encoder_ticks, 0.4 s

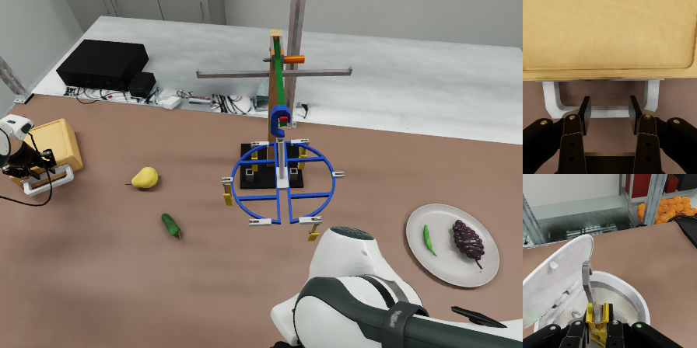R joints 24 9 34 -133 42 117 -137, 106 -73 167, -69 16 -71, 23 97 0, 18. L joints 1 26 21 -121 -14 156 -6, 571 772 75, 14 10 -98, 61 -80 1, 44. Camera 147 -15 839, 56 9 -82, 15 -99 0
2317,2154,2430,533,2527,3381,492,18,2056,2346,2283,667,1886,3819,1977,44

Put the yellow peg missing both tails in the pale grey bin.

2317,2155,2429,535,2527,3381,492,4,2055,2348,2283,667,1885,3820,1976,44
